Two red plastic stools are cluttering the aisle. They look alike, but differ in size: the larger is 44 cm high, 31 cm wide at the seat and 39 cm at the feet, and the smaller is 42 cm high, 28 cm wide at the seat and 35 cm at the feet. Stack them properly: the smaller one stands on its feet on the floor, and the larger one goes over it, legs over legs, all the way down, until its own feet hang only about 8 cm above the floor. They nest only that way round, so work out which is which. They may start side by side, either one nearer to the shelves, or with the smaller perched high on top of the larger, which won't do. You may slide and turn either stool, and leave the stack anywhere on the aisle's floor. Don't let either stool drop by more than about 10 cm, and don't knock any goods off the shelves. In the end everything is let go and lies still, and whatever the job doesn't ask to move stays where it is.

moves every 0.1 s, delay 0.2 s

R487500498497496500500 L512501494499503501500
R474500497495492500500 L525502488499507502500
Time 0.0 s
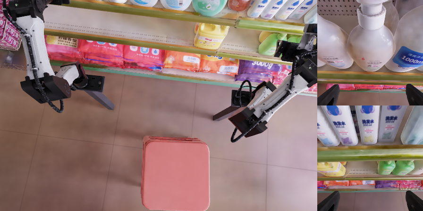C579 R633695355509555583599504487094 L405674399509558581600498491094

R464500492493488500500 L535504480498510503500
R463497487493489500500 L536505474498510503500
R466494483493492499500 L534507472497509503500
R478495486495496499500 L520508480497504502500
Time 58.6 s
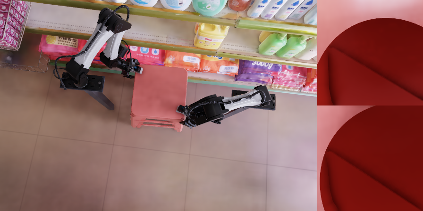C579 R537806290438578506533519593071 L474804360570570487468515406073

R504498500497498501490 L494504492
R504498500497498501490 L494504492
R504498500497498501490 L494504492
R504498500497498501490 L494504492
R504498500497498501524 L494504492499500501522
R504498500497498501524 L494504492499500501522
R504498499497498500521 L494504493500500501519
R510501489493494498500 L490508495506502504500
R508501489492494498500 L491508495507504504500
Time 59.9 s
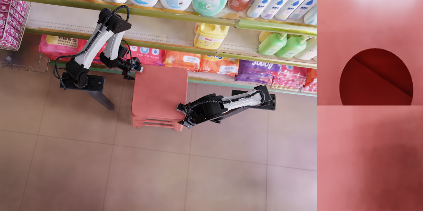C579 R536805293435576510534517592093 L475803359573567485472508404093

R538485487493496478500 L461495504509504513500
R537467487493496478500 L463473506508504513500
R534455486493496480500 L471454507509505513500
R528448485493496483500 L480442504509506511500
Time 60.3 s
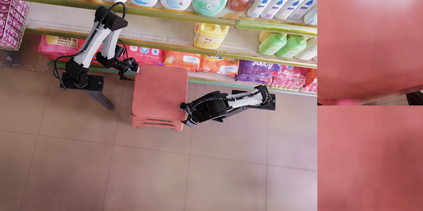C579 R541798294442581509536515592094 L468799359570570485473507404093

R525448485494495485500 L482442500507505511500
R526461487494495484500 L479458495503504512500
R530474489495495483500 L477471491500503514500
R533495489495495482500 L476493489499502514500
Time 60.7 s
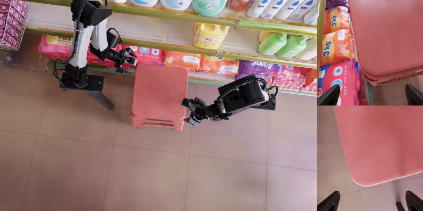C579 R540775293442581509537517591094 L469774363572569490470517406093

R532507488495495483500 L477506489499502514500
R529512488495495485500 L478514490500502513500
R523509486494495488500 L480513494502503512500
R519507485493495490500 L482511498504503511500
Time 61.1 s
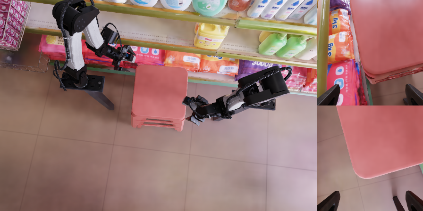C579 R544772294448585510538513591094 L467769360569571486470511405093

R517506484493495491500 L483511500505503510500
R515504485493495492500 L486509502506502509500
R511503487494495494500 L490506503506502507500
R508502490495496495500 L493504503505502505500
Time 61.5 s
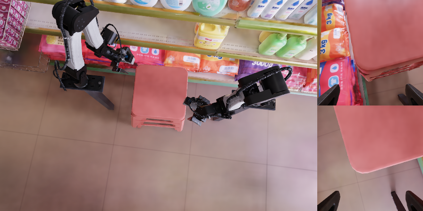C579 R547773293452587508538513592094 L464771359566574485468509406093

R505502494497498497500 L496502504504501503500
R503501496 L498502502
hold
R498499500
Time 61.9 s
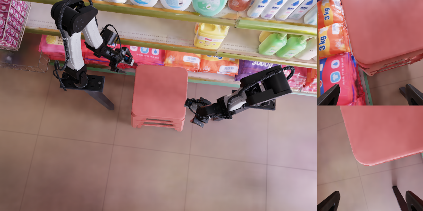C579 R549774291455590503536515592094 L463772360562578487466511407093

R498499501 L502499501
R498499501 L502499501
R498499501 L502499501
R498499501 L502499501
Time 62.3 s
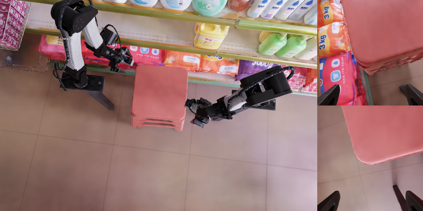C579 R549774290456590502536515592094 L462772360561578487466511407093

R498499501
R498499501
R498499501
R498499501
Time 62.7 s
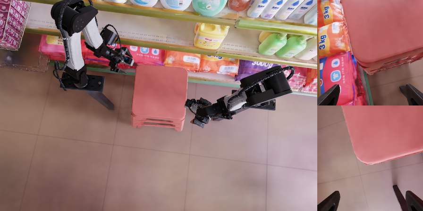C579 R549774290456590502536515592094 L462772360561578487466511407093

R498499501
R498499501
R498499501
R498499501
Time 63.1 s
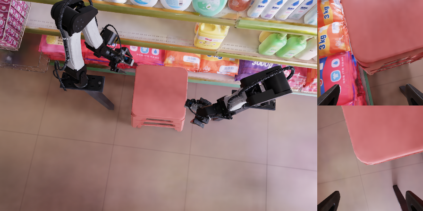C579 R549774290456590502536515592094 L462772360561578487466511407093

R498499501
R498499501
R498499501
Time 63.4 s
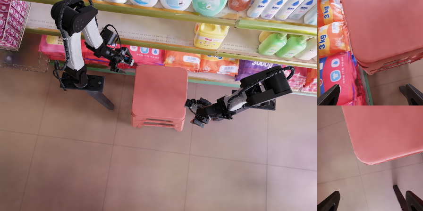C579 R549774290456590502536515592094 L462772360561578487466511406093

done
